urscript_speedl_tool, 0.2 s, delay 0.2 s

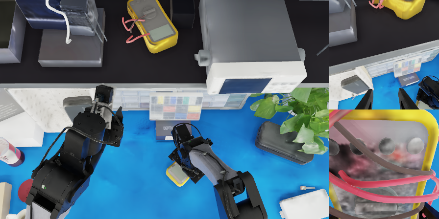R 128 1060 266, 5 100 4, 70 -1 -72, 91. L -106 633 301, 19 46 87, 97 5 -24, 39. Camera 1082, 4 90 43, 100 -4 0

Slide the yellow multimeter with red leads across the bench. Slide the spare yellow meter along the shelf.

speedl(in_tool([0.005, 0.002, -0.088, 0.00, 0.01, -0.01]), a=5) # right
rq_move(0) # right
speedl(in_tool([-0.140, 0.034, 0.018, -0.19, -0.21, 0.11]), a=5) # left
rq_move(1) # left
